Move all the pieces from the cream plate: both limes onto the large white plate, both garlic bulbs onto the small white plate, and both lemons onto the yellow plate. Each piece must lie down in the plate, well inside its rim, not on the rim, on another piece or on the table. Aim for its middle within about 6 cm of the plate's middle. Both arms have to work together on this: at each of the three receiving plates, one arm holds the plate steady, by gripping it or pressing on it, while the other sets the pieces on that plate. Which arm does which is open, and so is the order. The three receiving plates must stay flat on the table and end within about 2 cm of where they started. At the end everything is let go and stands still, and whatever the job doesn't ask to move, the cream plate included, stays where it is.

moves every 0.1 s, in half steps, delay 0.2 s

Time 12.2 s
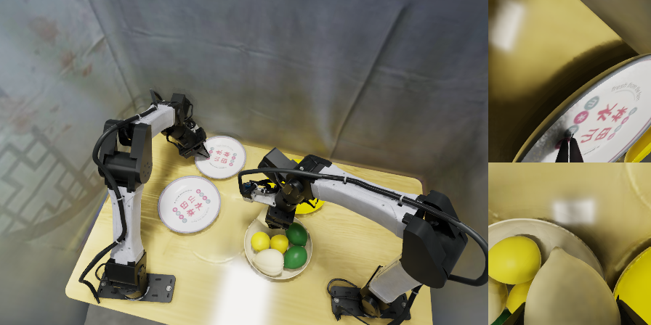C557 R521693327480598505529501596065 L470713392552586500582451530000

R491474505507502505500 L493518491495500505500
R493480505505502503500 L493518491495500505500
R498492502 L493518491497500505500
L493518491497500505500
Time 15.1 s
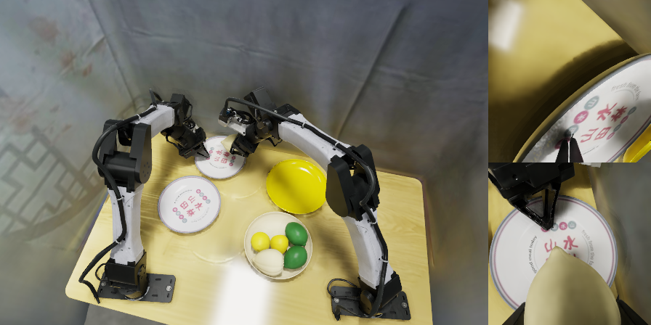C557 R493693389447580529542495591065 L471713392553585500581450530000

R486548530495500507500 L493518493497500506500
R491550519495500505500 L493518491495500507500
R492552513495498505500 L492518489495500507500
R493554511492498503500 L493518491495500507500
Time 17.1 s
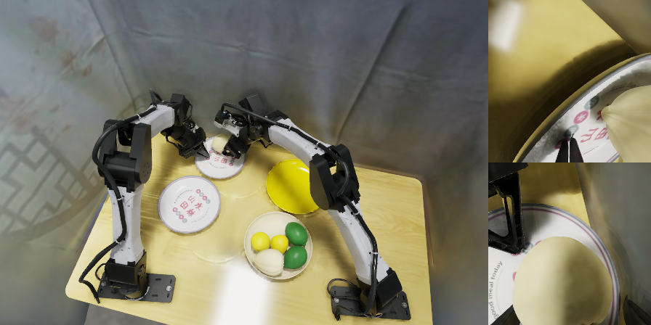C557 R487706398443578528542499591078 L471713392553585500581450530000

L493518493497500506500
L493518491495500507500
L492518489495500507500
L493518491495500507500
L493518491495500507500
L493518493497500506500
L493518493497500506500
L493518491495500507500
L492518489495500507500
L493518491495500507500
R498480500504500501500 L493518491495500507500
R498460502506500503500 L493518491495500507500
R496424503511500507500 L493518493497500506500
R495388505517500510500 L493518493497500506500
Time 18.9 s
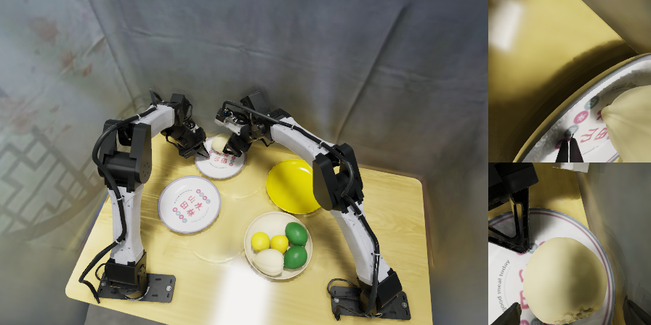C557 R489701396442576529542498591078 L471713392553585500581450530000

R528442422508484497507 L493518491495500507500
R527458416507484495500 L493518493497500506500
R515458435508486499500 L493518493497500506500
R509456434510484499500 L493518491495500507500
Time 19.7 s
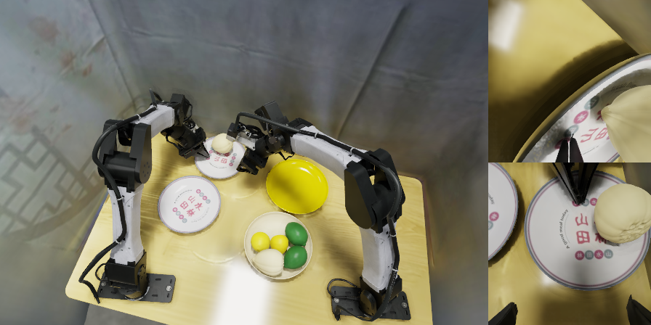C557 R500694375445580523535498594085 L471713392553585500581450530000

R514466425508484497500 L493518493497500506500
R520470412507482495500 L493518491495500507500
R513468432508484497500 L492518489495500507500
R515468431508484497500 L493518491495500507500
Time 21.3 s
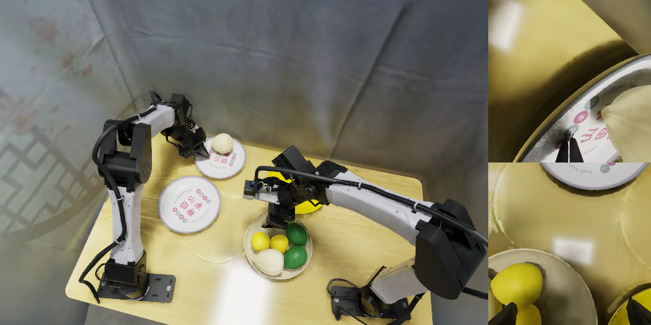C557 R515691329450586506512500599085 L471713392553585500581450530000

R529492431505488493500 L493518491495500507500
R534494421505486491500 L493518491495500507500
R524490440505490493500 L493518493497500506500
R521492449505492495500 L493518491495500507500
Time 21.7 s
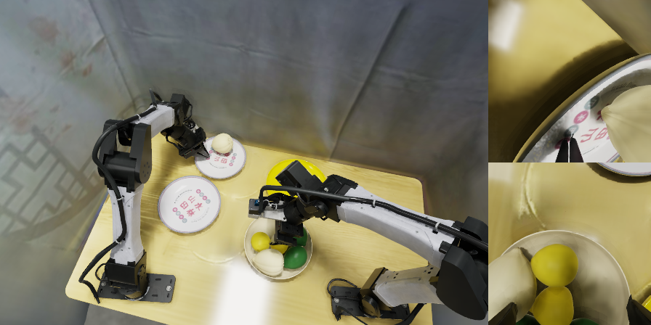C557 R519690317453588503505500600085 L471713392553585500581450530000

R522494455503494494500 L493518491495500507500
R522494455503494494500 L493518493497500506500
R517494465505496495500 L493518491497500506500
R516496472506498497500 L493518491495500507500
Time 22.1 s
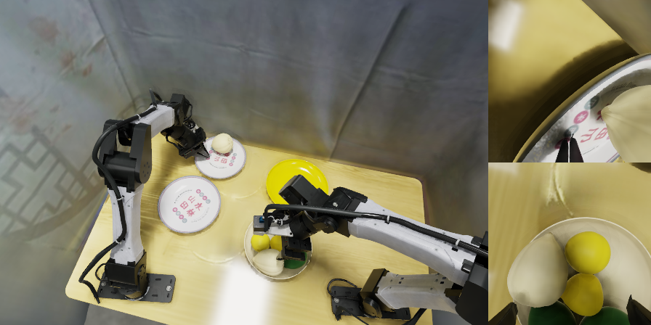C557 R523690307456590500499500600085 L471713392553585500581450530000

R515496476503498495500 L492518489495500507500
R515496478 L493518491495500507500
R511496480 L493518491495500507500
R513494480504498497500 L493518493495500507500
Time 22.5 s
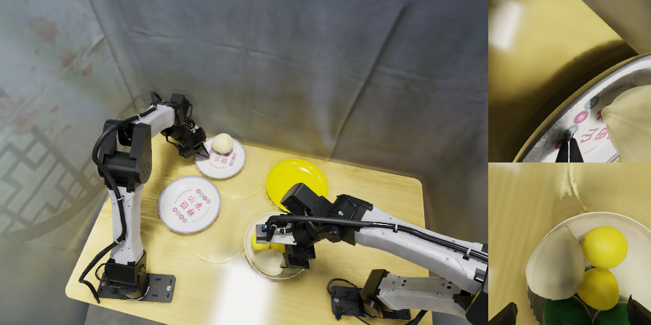C557 R524690302457590499497500600085 L471713392553585500581450530000

R513494480504496497500 L493518493497500506500
R512496484504496497500 L493518493497500506500
R509496489 L493518491495500507500
R507496493 L492518489495500507500
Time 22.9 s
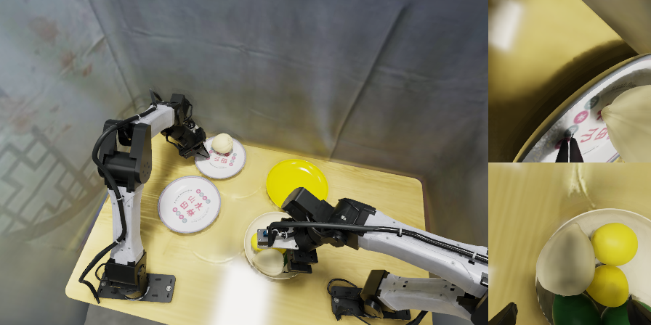C557 R525690300458591498496501600085 L471713392553585500581450530000

R507496495 L493518491495500507500
R507496495 L493518491495500507500
R507496495 L493518493495500507500
R506496497 L493518493497500506500
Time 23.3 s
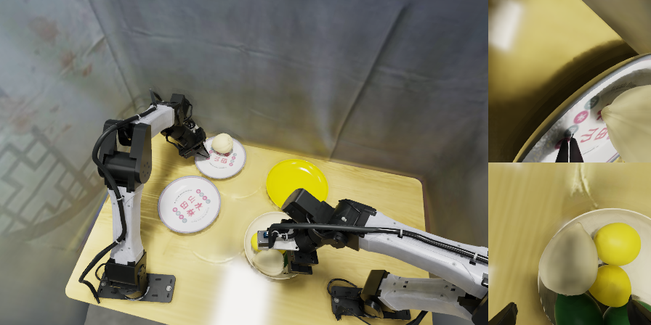C557 R525690299458591498496501600085 L471713392553585500581450530000

R504498499 L493518493497500506500
L493518491495500507500
L492518489495500507500
L493518491495500507500
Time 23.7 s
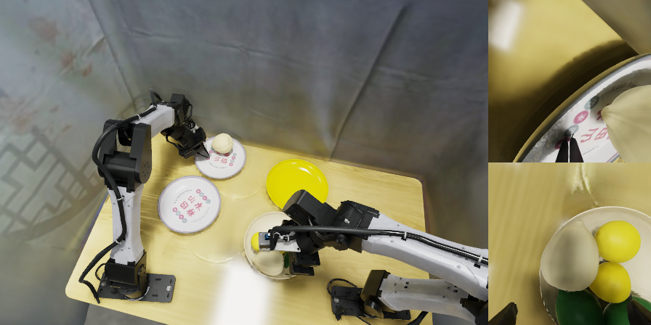C557 R526689299458591499495499600085 L471713392553585500581450530000

L493518491495500507500
L493518493497500506500
L493518493497500506500
R489520493500510500500 L493518491495500507500
R478542487500520500500 L492518489495500507500
R475556491500520500500 L493518491495500507500
R478558501497518496500 L493518491495500507500
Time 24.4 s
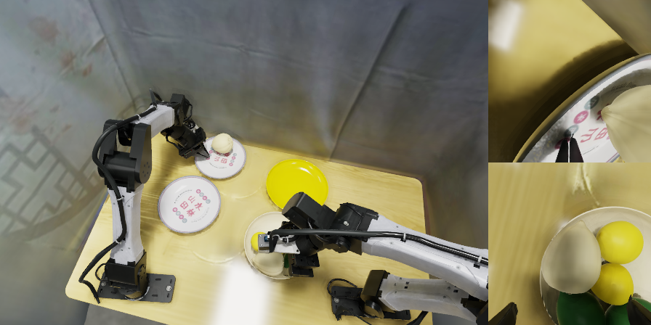C557 R525691297458591500496498600085 L471713392553585500581450530000

R483552506497512494500 L493518493495500507500
R487544506497508494500 L493518493497500506500
R490530503499506496500 L493518493497500506500
R492524503 L493518491495500507500
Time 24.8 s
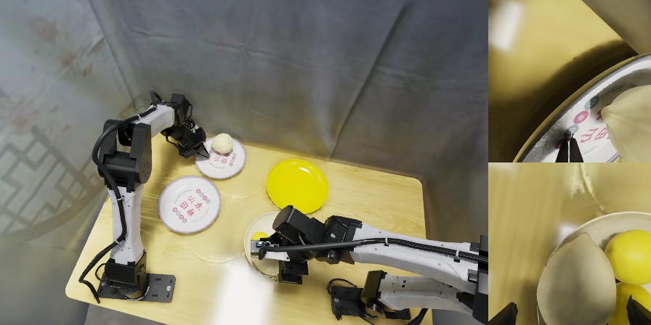C557 R521699296458591503502498600085 L471713392553585500581450530000

R494516503 L492518489495500507500
R495514505 L493518491495500507500
R495510505 L493518491495500507500
R497508505 L493518493495500507500
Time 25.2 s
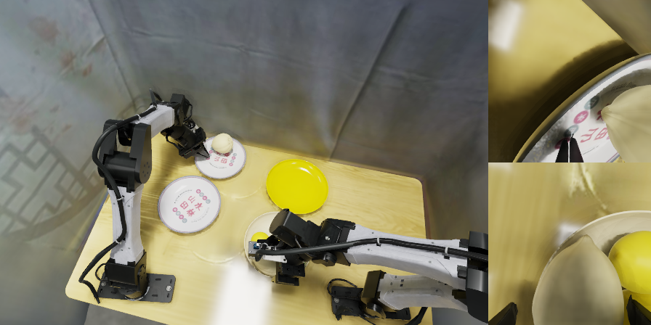C557 R520702296458591503504498600085 L471713392553585500581450530000

R497508505 L493518493497500506500
R496506503 L493518493497500506500
R498506502500500500494 L493518491495500507500
R498502502500500500494 L492518489495500507500
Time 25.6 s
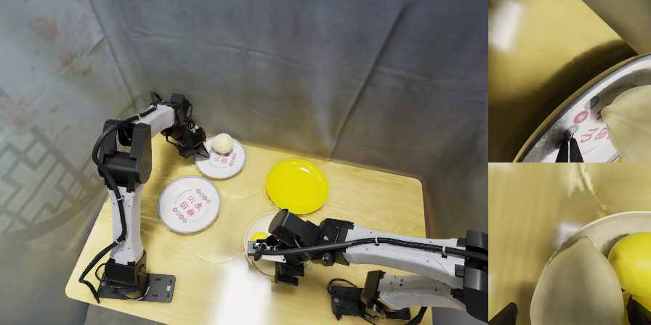C557 R520702297459591504504498600085 L471713392553585500581450530000

R500502502500500500488 L493518491495500507500
R500500500500500500488 L493518491495500507500
R500500502500500500488 L493518493497500506500
R500500500498500500488 L493518493495500507500
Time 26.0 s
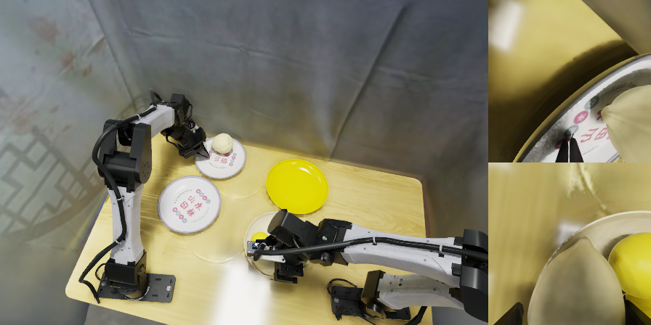C557 R520703297459591504504498600075 L471713392553585500581450530000

R500500500498500500488 L493518491495500507500
R500500500498500500488 L493518493497500506500
R500498500500500500488 L493518491495500507500
R500498498500498500494 L493518491495500507500
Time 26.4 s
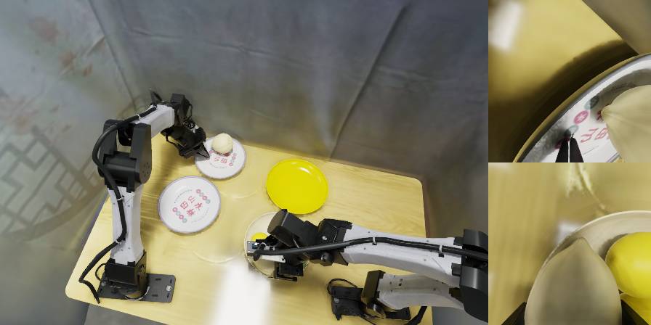C557 R520703297459591504504498600066 L471713392553585500581450530000

R500498500500500500494 L493518493495500507500
R493486505500500500494 L493518493497500506500
R487474510498500500504 L493518493497500506500
R483446510 L493518491495500507500
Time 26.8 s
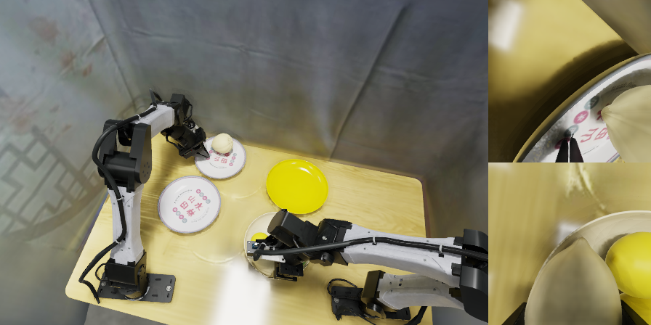C557 R520703297459591504504498600066 L471713392553585500581450530000

R479418511501498506500 L492518489495500507500
R476412513506498511500 L493518491495500507500
R478418513506498513500 L493518491495500507500
R483440510506498511500 L493518493497500506500
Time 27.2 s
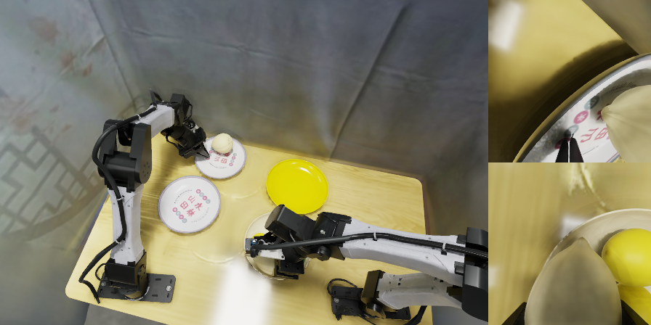C557 R520699297464593501504500600066 L471713392553585500581450530000

R483456508506498511500 L493518493495500507500
R487468508505498509500 L493518491495500507500
R489470506505498509500 L493518493497500506500
R489470506505498509500 L493518491495500507500
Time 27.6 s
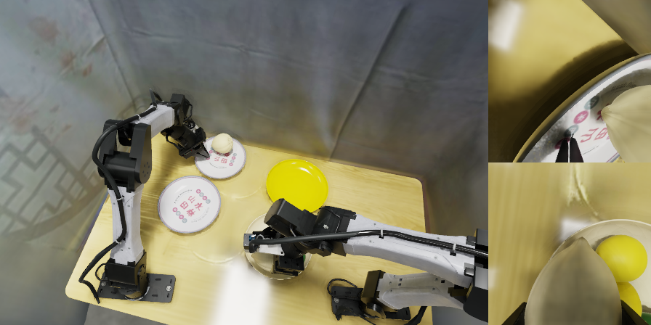C557 R519693297463593502504500600066 L471713392553585500581450530000

R487470506505498509500 L493518491495500507500
R489474506503498508500 L493518493497500506500
R494484503 L493518493495500507500
R498494500 L493518491495500507500
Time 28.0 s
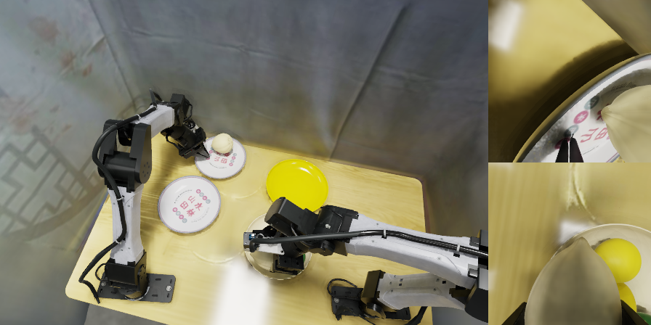C557 R518691298461592503504499600066 L471713392553585500581450530000

L493518493497500506500
L493518493497500506500
L493518491495500507500
L492518489495500507500
L493518491495500507500
R488490528503508504500 L493518491495500507500
R477480554503516506500 L493518493495500507500
R469476571505520507500 L493518493497500506500
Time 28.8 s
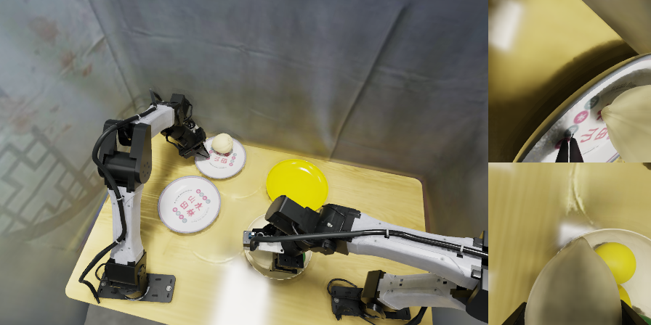C557 R517689299459591503504498600066 L471713392553585500581450530000

R466490575503522506500 L493518493497500506500
R464498578503524506500 L493518491495500507500
R464502580501524504500 L492518489495500507500
R476506558500520502500 L493518491495500507500
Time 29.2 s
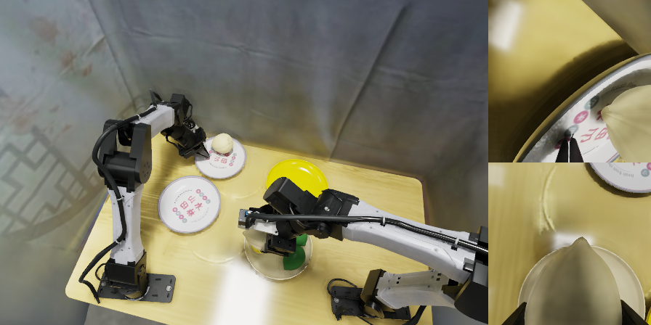C557 R512684310454588510514495599066 L471713392553585500581450530000

R476508560500520502500 L493518491495500507500
R473510568501522504500 L493518493495500507500
R467510583503526506500 L493518493497500506500
R478514562500522502500 L493518493497500506500
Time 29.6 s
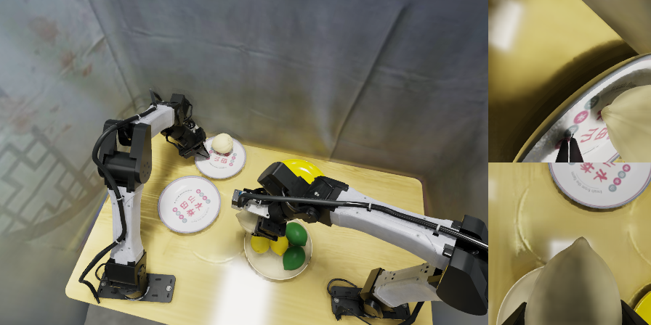C557 R508682318452586515522495598066 L471713392553585500581450530000

R478516562500524500500 L493518491495500507500
R474516572500526502500 L492518489495500507500
R470516589503530504500 L493518493495500507500
R481520567500524500500 L493518491495500507500
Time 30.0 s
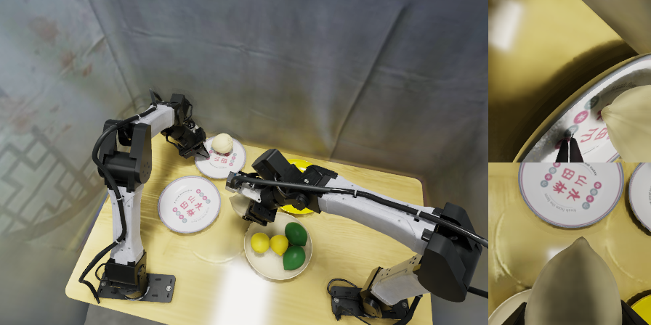C557 R502682330449583522532495595066 L471713392553585500581450530000

R481520565500524502500 L493518493497500506500
R476516574503526504500 L493518493497500506500
R469518587503530504500 L493518491495500507500
R481522567500524500500 L492518489495500507500
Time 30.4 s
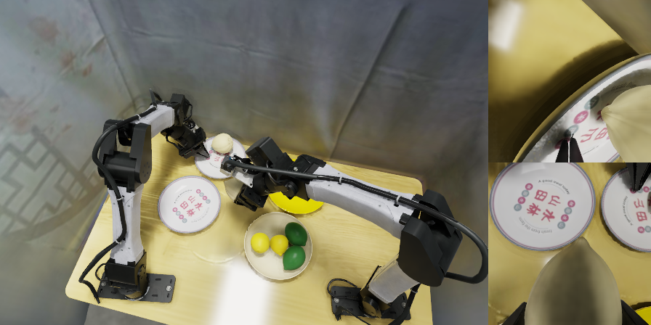C557 R498682340449581527541495591066 L471713392553585500581450530000

R481524567500526500500 L493518491495500507500
R478524574503528504500 L493518491495500507500
R470524589503530506500 L493518493497500506500
R483530567500526500500 L493518491495500507500
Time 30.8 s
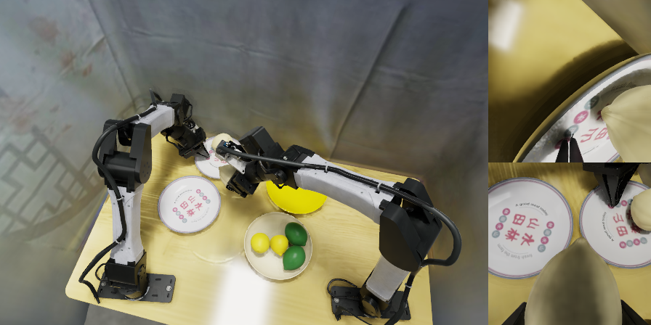C557 R492682352448578535551495586066 L471713392553585500581450530000

R485542565500526500500 L493518491495500507500
R479550569501528504500 L493518493495500507500
R475560580501532504500 L493518493497500506500
R488558558498528500500 L493518493497500506500
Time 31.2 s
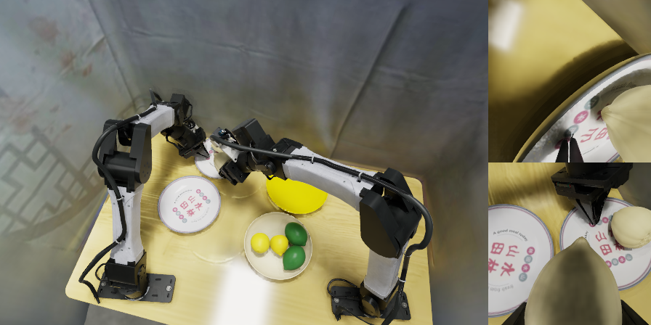C557 R487683363448575541559496581066 L471713392553585500581450530000

R490568548498528500500 L493518491495500507500
R488568542502526502500 L492518489495500507500
R489576540500526502500 L493518491495500507500
R494580531498524500500 L493518491495500507500
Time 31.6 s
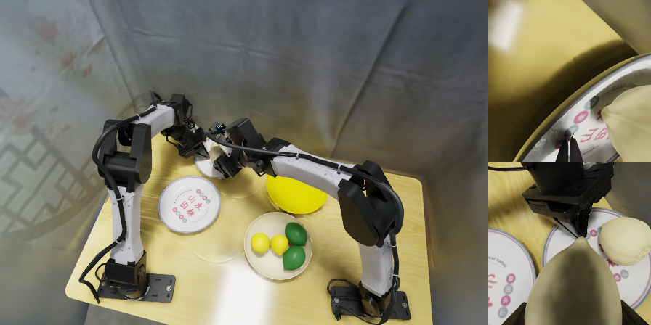C557 R483689372450572548567497574066 L471713392553585500581450530000

R499566520498520498500 L493518493497500506500
R502560514497516496500 L493518493497500506500
R501560510497512494500 L493518491495500507500
R501562508497510494500 L492518489495500507500
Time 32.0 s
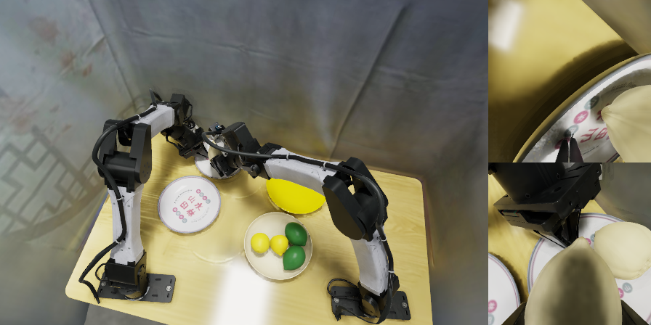C557 R480695377452570553573499568066 L471713392553585500581450530000

R503560506497510494500 L493518491495500507500
R503554506497508494500 L493518491495500507500
R503554506497508494500 L493518493497500506500
R503556506495508495500 L493518493495500507500
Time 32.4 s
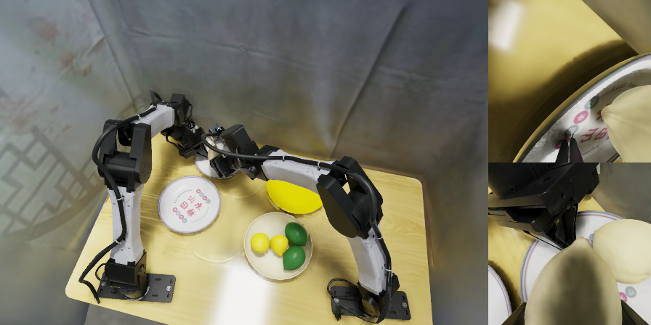C557 R480699378453570554574499567066 L471713392553585500581450530000

R505552503495508495500 L493518491495500507500
R504544501497508494500 L493518493497500506500
R502536502499506496514 L493518493497500506500
R502536502499506496514 L493518491495500507500
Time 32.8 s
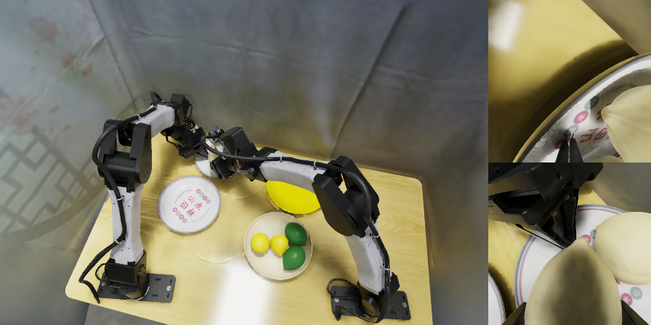C557 R480702378453571553574499567066 L471713392553585500581450530000

R504538499497506494509 L492518489495500507500
R506540497497506492500 L493518491495500507500
R506540499497506494500 L493518491495500507500
R508540499497506494500 L493518493495500507500
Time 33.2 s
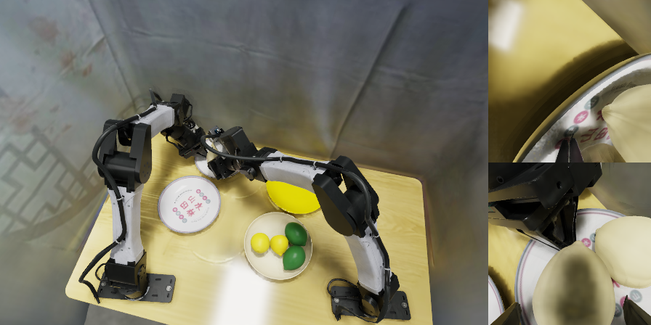C557 R479701379453570554574499567079 L471713392553585500581450530000

R508536499497506494500 L493518493495500507500
R508526497497506494500 L493518493497500506500
R505516495 L493518493497500506500
R501510494 L493518491495500507500
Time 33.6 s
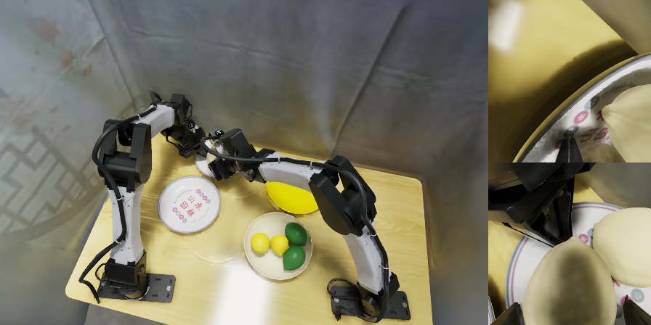C557 R480705379455571555576498565079 L471713392553585500581450530000

R499508492 L492518489495500507500
R499508492 L493518491495500507500
R499508492 L493518491495500507500
R499506494 L493518493495500507500
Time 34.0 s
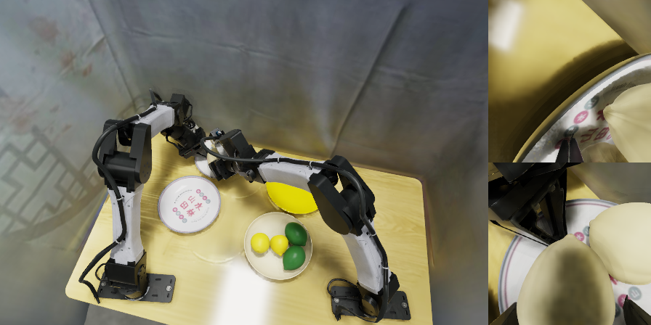C557 R480705380457571556577498564079 L471713392553585500581450530000

R499504496 L493518493495500507500
R499502496 L493518493497500506500
L493518493497500506500
L493518491495500507500
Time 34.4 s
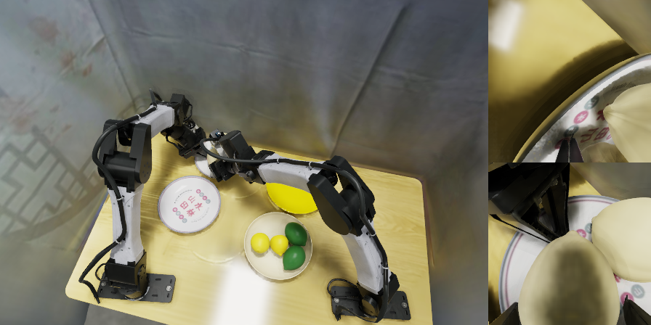C557 R480706379457571555577497564079 L471713392553585500581450530000

L492518489495500507500
L493518491495500507500
R498480502503498504500 L493518491495500507500
R496458503505498507500 L493518493497500506500
R495430505510498511500 L493518493497500506500
R493398507514498514500 L493518491495500507500
R493388507514498516500 L492518489495500507500
R510386483512500513500 L495510495497500505500
R527398458505502505500 L498502498498500502500
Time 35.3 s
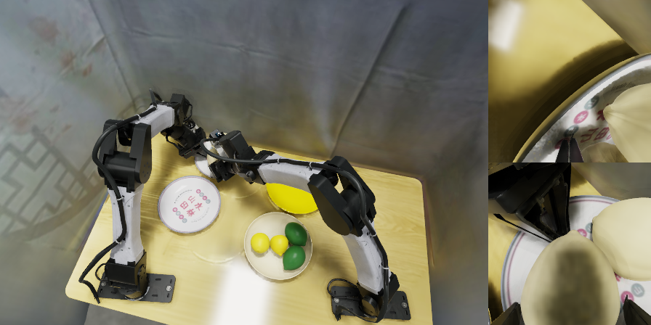C557 R480704379456571556577497564079 L471713392553585500581450530000

R535412445500502500500 L500498500500500500500
R537424443500506500508 L500494500
R542438440500508498508 L500492500
R548452435497508496500 L500488500
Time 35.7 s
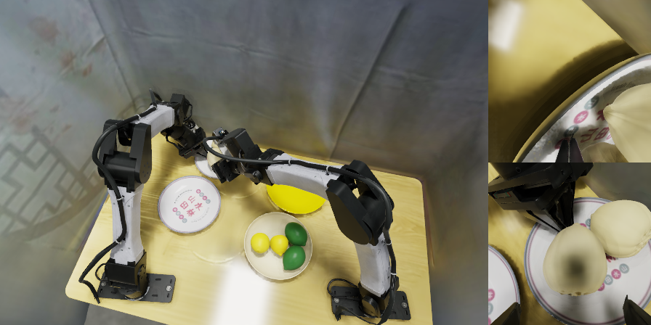C557 R484696373457572555577497564079 L471713392553585500581450530000

R548456435497510494500 L500480500
R550458437499510496500 L500472500
R548456437499510496500 L501464506
R550460437499510496500 L495440509506498499500
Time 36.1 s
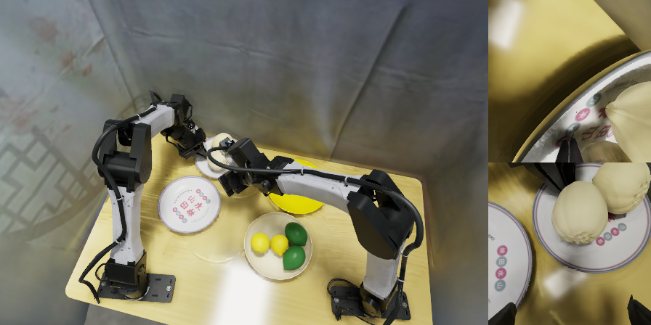C557 R492694359464578551578495563086 L470713391553585498581450531000

R548460437499510496500 L489414512510498499500
R550464437497512496500 L487392520514496500500
R548466439497512496500 L482374513524492499500
R548468439497512496500 L472364504530486498500
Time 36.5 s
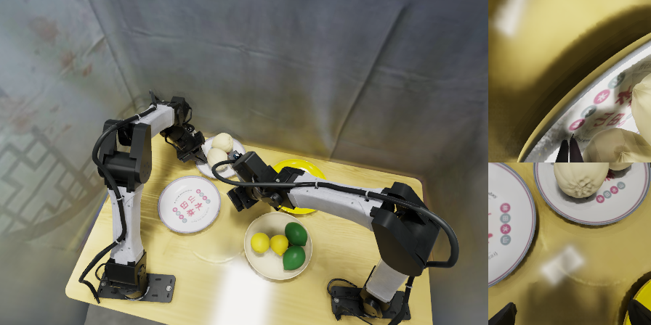C557 R500694347471583547579493561086 L469713386551586490582456535000

R548470439499512496500 L463366481528480496500
R531470461502510500500 L472398488522482497500
R531470463502510502500 L473426477518482498500
R538476454500510498500 L471442464518482498500
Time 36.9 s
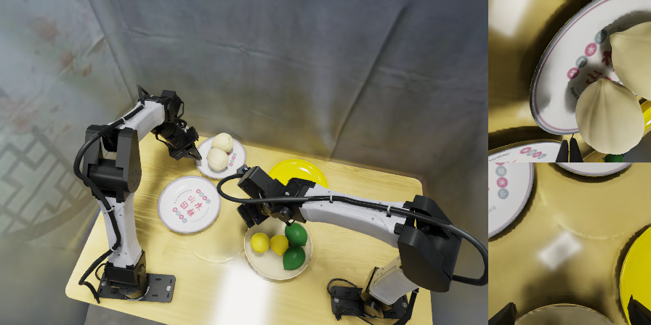C557 R507694336478587544580490559086 L466702382550587496581455537000

R546478439497510496500 L462442445516478500500
R529474462500508502500 L472436472520482499500
R531474463500510502500 L474442471520482499500
R538478454500510498500 L471454462520480499500
